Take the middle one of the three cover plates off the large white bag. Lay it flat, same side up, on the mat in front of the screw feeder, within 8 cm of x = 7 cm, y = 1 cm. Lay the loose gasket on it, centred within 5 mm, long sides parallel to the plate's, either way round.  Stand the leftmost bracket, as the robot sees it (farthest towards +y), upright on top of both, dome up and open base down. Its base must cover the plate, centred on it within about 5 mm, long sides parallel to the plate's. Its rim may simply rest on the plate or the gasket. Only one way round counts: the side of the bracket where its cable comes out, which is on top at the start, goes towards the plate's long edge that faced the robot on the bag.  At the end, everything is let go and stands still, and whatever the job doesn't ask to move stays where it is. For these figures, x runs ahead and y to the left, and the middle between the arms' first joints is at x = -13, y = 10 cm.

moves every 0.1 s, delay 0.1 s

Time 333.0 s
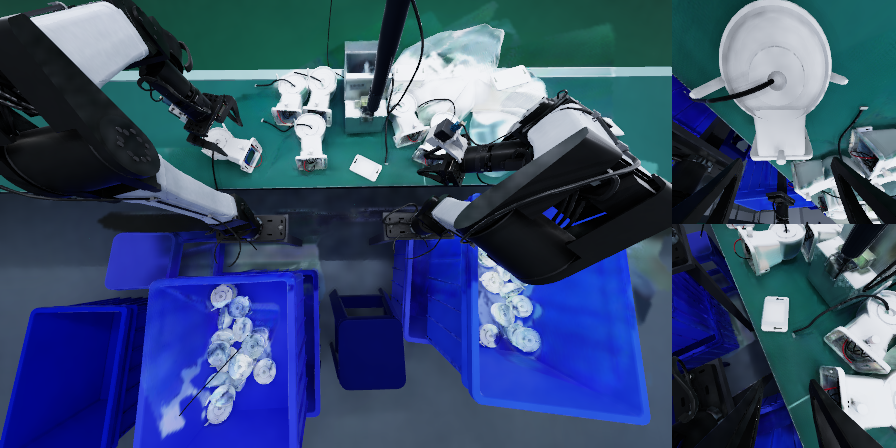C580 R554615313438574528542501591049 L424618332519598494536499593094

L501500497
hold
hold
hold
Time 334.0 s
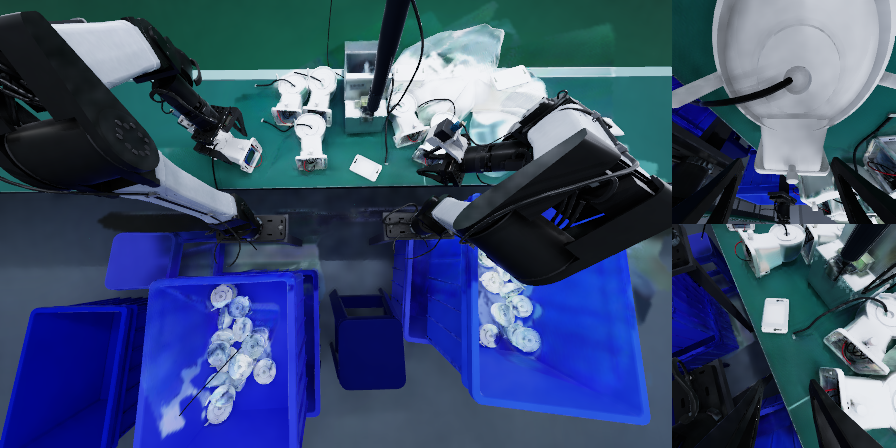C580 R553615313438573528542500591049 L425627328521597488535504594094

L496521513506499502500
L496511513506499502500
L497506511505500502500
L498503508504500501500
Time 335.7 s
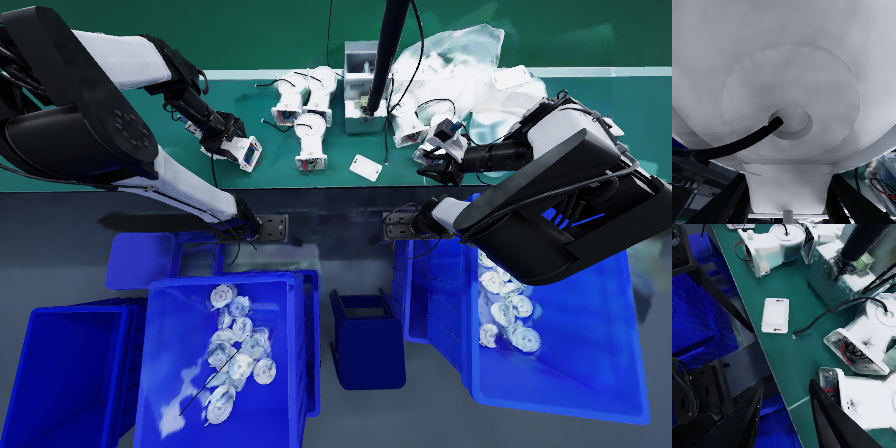C580 R553615313438573528542500591049 L424627332520598492533501594065

L509446494
L509466489
L507484485496500500490
L506489488496501500490
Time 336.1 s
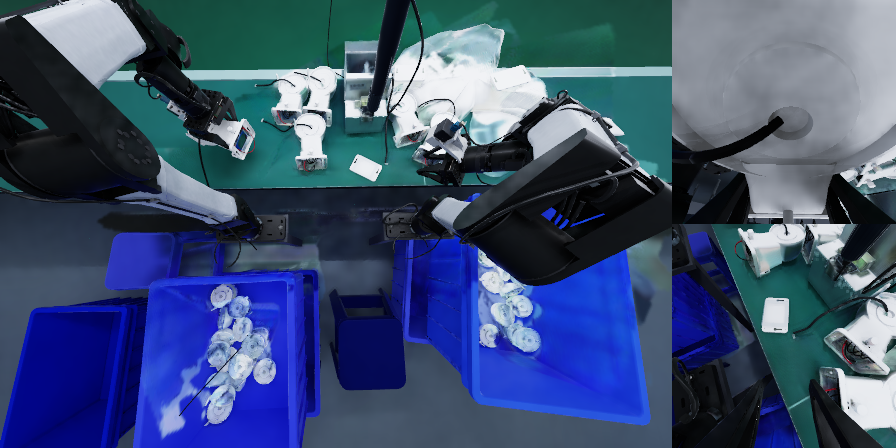C580 R553615313438573528541500591049 L425616333520598495533498594065

L504490493
L503490495
L502490497
L500491500
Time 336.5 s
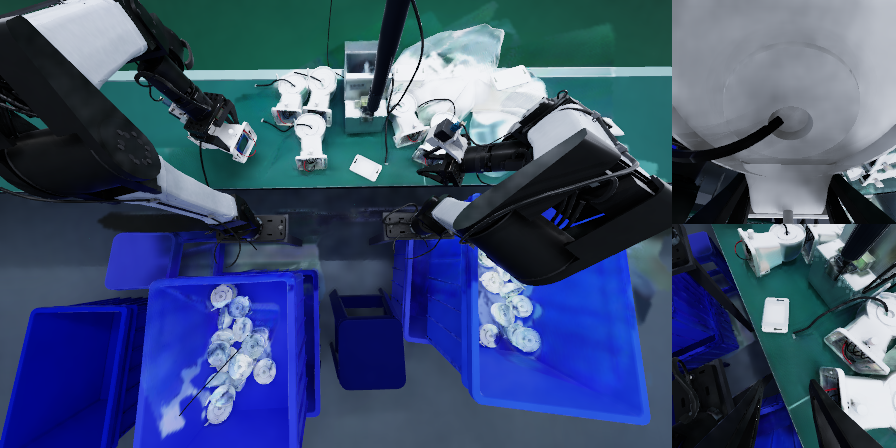C580 R553615313438573528541500591049 L427616330521597491534502594065

L499493501
L499497501
hold
hold
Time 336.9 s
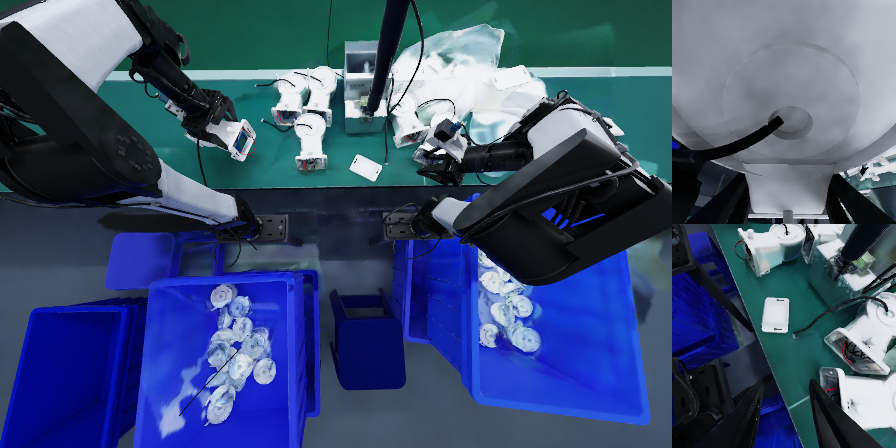C580 R553615313438573528541500591049 L427613330520598492534500594065

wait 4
L500489497505503502490
L500477494510507504490
L502463490516512506490
L503455486518516507490
L510458487518519508490
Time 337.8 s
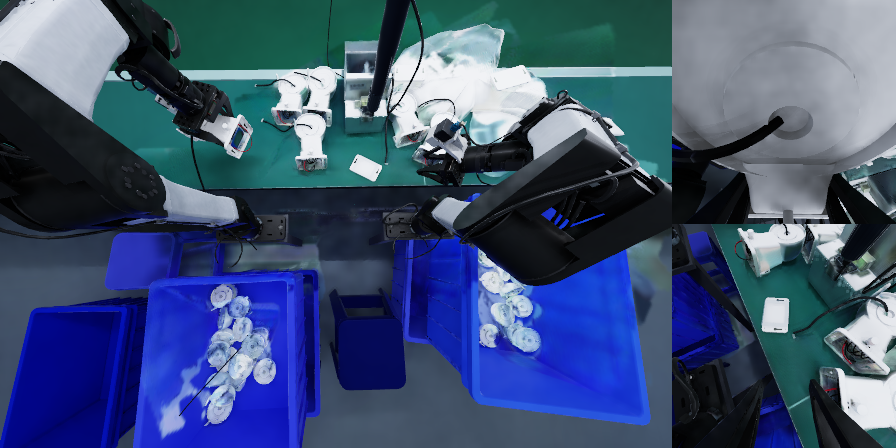C580 R553615313438573528541500591049 L428605329516599504539490592065

L514462490519520509490
L523471494519520509490
L527476498520519509490
L533483503521518509490
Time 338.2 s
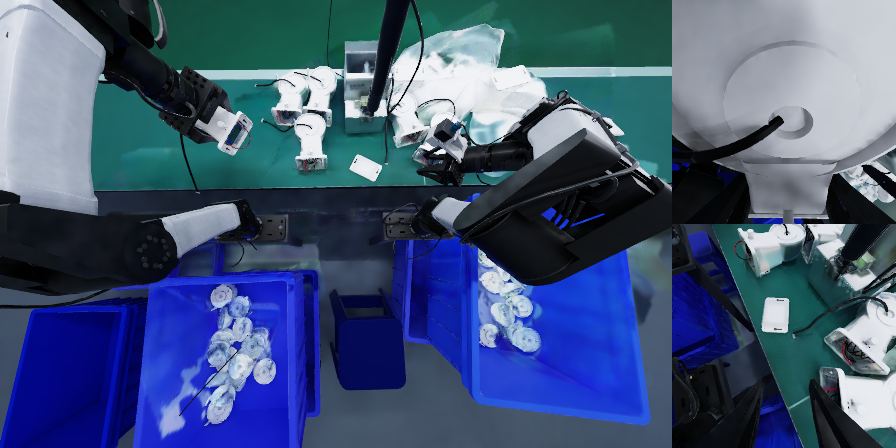C580 R553615313438573528541500591049 L435593324510597521558477578065

L536489507521516509490
L538493512522513509490
L539492517524511508490
L540490520527509507490
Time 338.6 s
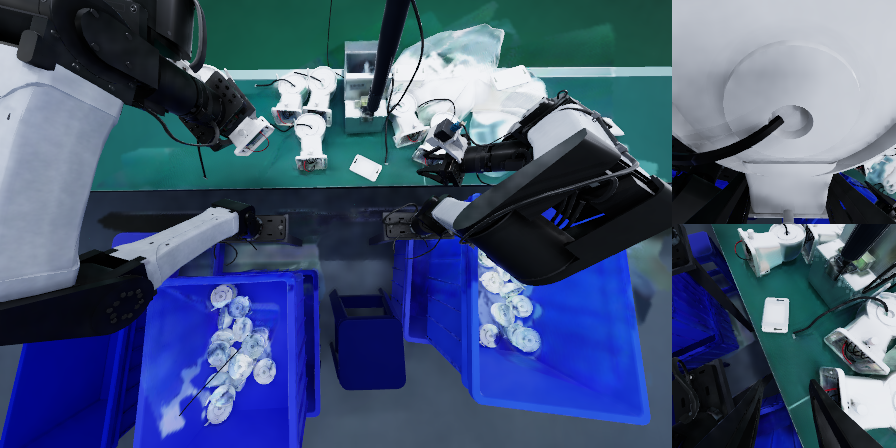C580 R553615313438573528541500591049 L449589320510593536578470555065

L541488522529508507490
L543488523530507506490
L545487524531507505490
L547488524531506504490
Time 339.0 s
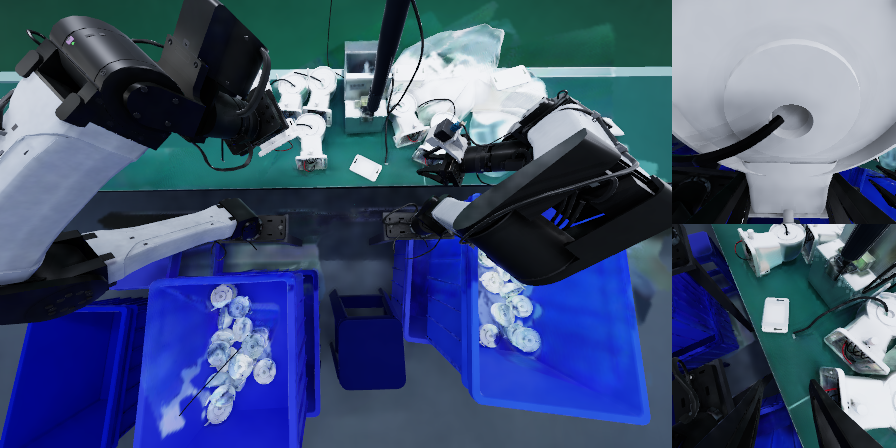C580 R553615313438573528541500591049 L464588319512585552590468530065

L550489524531507504490
L553491522531508504490
L555492520531509503490
L557493518531510502490
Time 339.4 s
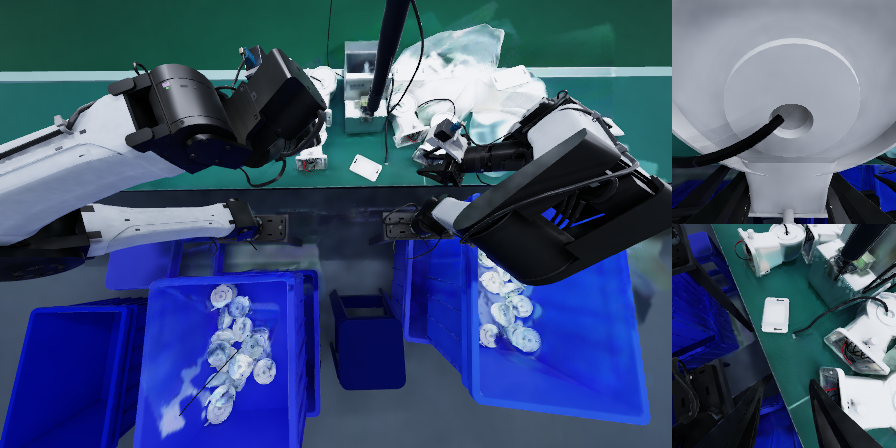C580 R553615313438573528541500591049 L479588320517572567595471508065

L559494517532511502490
L561494516532512502490
L563493514531513502490
L561494512530513501490
